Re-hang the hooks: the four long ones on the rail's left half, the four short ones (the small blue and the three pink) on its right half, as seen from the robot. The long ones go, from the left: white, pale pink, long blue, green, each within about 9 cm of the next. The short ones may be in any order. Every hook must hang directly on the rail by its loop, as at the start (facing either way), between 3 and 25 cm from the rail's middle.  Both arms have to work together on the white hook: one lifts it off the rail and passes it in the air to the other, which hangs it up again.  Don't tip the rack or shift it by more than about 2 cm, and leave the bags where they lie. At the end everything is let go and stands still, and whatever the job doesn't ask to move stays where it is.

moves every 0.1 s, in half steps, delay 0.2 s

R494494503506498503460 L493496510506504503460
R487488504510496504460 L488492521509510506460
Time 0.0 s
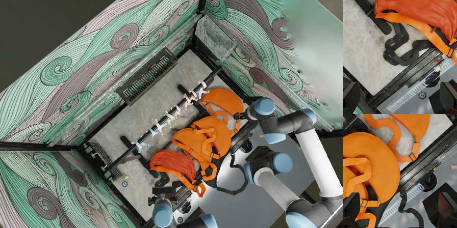C580 R597806297503600497600497503085 L488800195498600504600502505085

R472472509523490511460 L472480548521522512460
R458458512534486514490 L459472571531534519490
R438438515551480522460 L446450607547550529460
R422422519563474527474 L437434634558562537474
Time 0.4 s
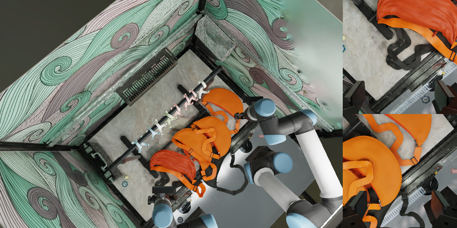C580 R595804298500600503600499505055 L486798199496599510600505499060

R411410522574470533484 L438412655567572543488
R403400525580468536484 L444394666573578546489
R398394524584466537500 L457376667576582548500
R396392524584466537500 L471364664578584548500
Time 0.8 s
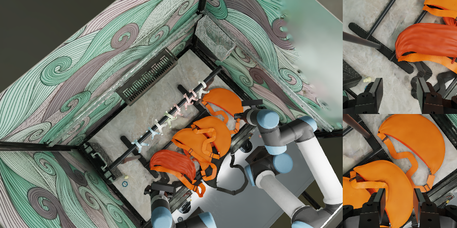C580 R585794302487595529598508517029 L479789215487592537595522477034

R396390524585466538500 L489350654580584550500
R394388523587466537500 L505340647581584551500
R396388521587464537500 L522332633581584551500
R396388521587464537500 L536326618581584551500
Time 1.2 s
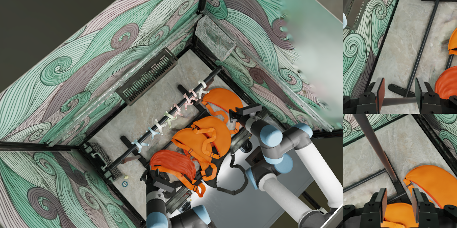C580 R572780305467576557593514535029 L476772235490572569576550459034

R397390520587466537500 L551322600581584551500
R398392518585466538500 L562322583581584551500
R405402517580468536500 L573324560581584551500
R413410515574470533500 L580330541580584550500
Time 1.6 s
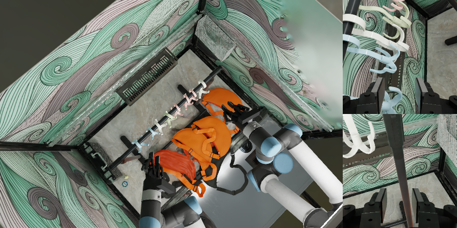C580 R560766309448544573584512553029 L480751250506544590548578459034

R425424511564474526500 L581346520576578546500
R435436509554478522500 L579362505570574543500
R451454505543484516500 L569388492561562537500
R462466505531488514500 L561410486553554532500
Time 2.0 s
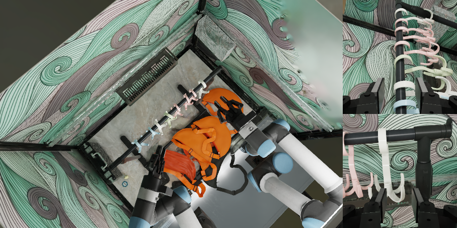C580 R549754311435514575576505565029 L490730255531516593519595477034

R475480503520492508500 L546434484540542525500
R484488502511494506500 L535454484530532518500
R492496500506496503500 L522472488519520512500
R494500500 L513486493510512507500
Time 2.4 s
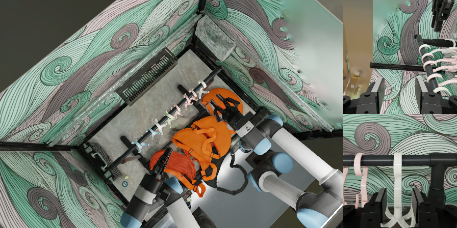C580 R545750311431501573573501569029 L497720253550502587503600495034

L506494497504506504500
hold
hold
hold
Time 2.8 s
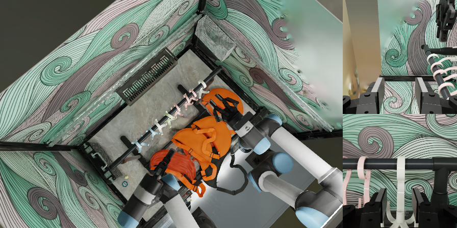C580 R544750311430500572572500570029 L499717252554500584500600500034

hold
hold
hold
hold
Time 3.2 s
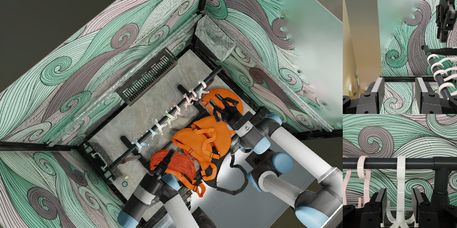C580 R544750311430500572572500570029 L498718252554501584500600499034

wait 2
R496494507
R489486514
R476474527
R467464540500502500500
R457466547
R453474552
R458482546
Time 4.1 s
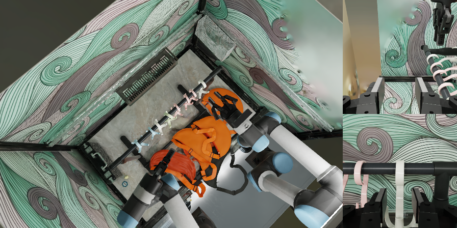C580 R542747315431500572572500569029 L498718252554501584500600499034

R465490539
R475494526
R483496514
R490496507
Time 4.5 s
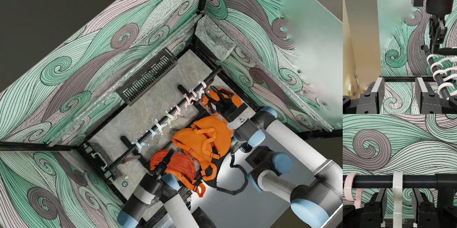C580 R537745321431500573573500569029 L498718252554501584500600499034

R494496503
R496496499500500500471
R497496497500500500471
R499498499500500500471
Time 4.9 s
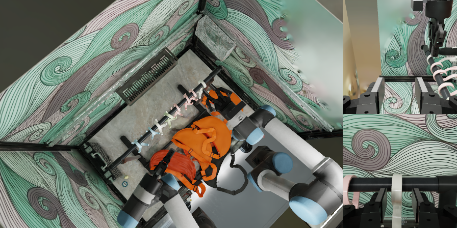C580 R536745322431500573573500569029 L498718252554501584500600499034

R500500497
R501500499500500500486
R501502499500500500488
R506502506500500500488
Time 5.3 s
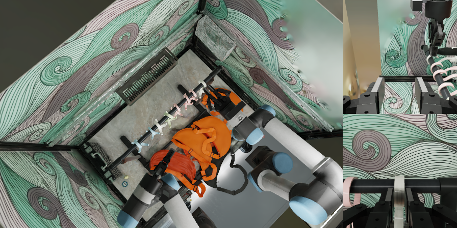C580 R536745322431500572572500569012 L498718252554500584500600499034

R510502510500500500488
R516500513
R519500515
R516500513
R513502510
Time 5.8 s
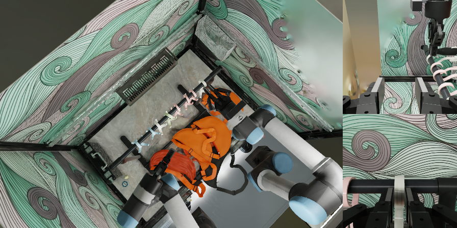C580 R537745323431500572572500569012 L498718252554501584500600499034

R509502506
R506502503
R504502501
R504502501
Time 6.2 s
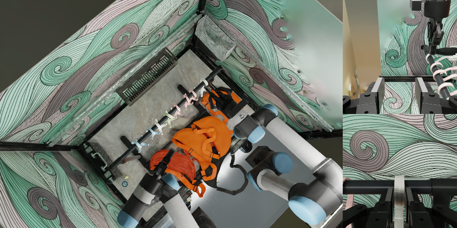C580 R538745323431500572572500569012 L498718252554501584500600499034

R504502501
hold
hold
hold
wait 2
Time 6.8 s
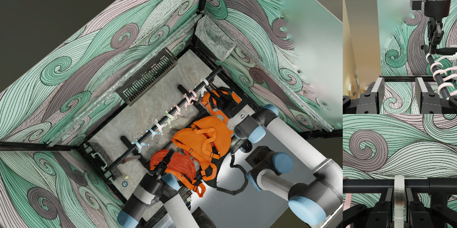C580 R538745324431500573573500569012 L498718252554501584500600499034

hold
R501490496
R507482493
R507470493
R507462493
R500458500
R494458506
R490460510
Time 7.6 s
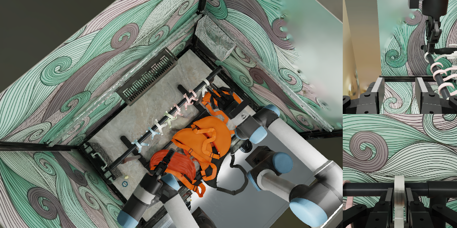C580 R539742323431501572572500569012 L498718252554501584500600499034

R487462513
R482464519
R476468522
R462466536
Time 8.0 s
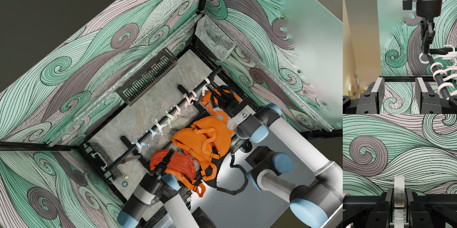C580 R538738324431500573573500569012 L498718252554501584500600499034

R448462550
R439450557
R430436560
R433430549507496498490
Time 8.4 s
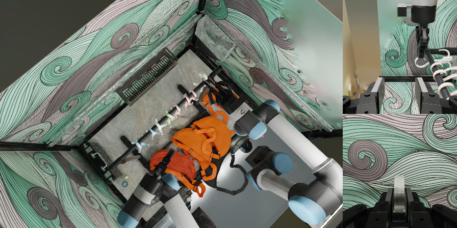C580 R534734329431500573573500569012 L498718252554501584500600499034

R435428535513492496490
R444430506530484493490
R447432482544476487490
R450430457562468482490
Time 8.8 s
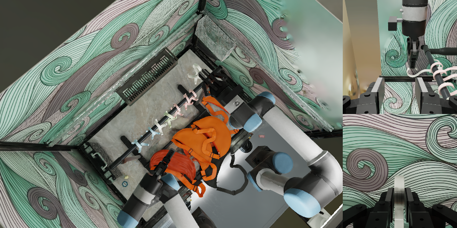C580 R527726334430499571571497570012 L498718252554501584500600499034

R450426437576460479490
R452428420586456478490
R456432407593452476490
R465448390594450475490
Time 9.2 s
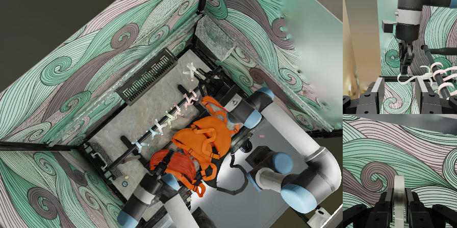C580 R521718329420488559560474576012 L498718252554501584500600499034

R470460379594450475490
R478480365594452475490
R485494355593452476490
R492506347590454476490
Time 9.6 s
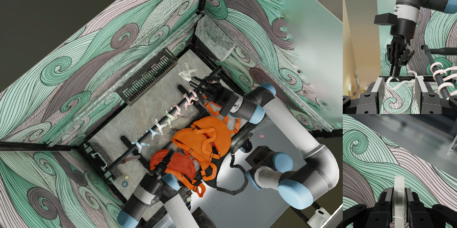C580 R516712315408479534540440569012 L498718252554501584500600499034

R496512343589454478490
R499516340586456478490
R501518342585456479490
R501520350579458479490
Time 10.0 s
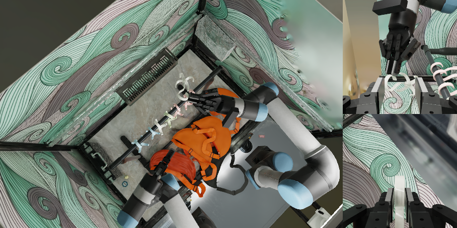C580 R515713295402482504518412544012 L498718252554501584500600499034

R502518360573460482490
R501516378563466484490
R503514394552470487490
R502510418541476490490
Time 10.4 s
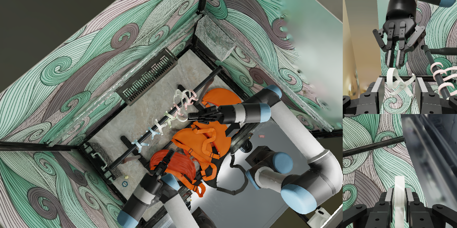C580 R515715280401491486506402519012 L498718252554501584500600499034

R502508435531482491490
R501506456521488495490
R500504472511492497490
R500502483507496498490
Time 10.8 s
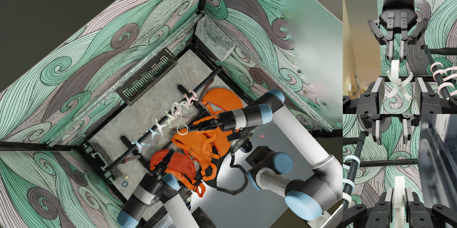C580 R515716271403498476501400503012 L498718252554501584500600499034

R498500490
R498500493
R499500496
hold
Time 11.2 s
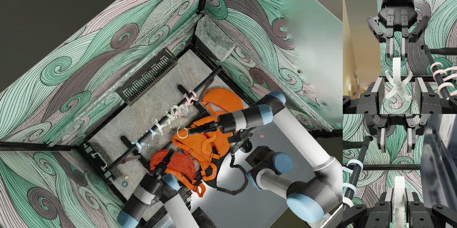C580 R515716269403500475500400500012 L498718252554501584500600499034

hold
hold
hold
hold
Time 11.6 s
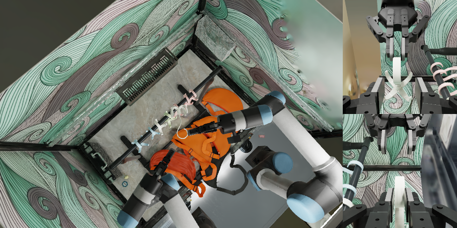C580 R515716269403500474500400500012 L499718252554501584500600499034

hold
L504498510
L507498518
L517494537
L523494551503500500500
L529494559
L531496563
L529498556
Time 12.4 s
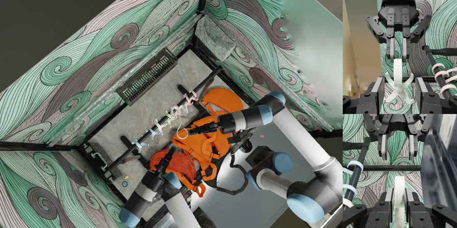C580 R515716269403500474500400500012 L501717256554500584500600500034

L525498549
L517500534
L510500521
L504500513
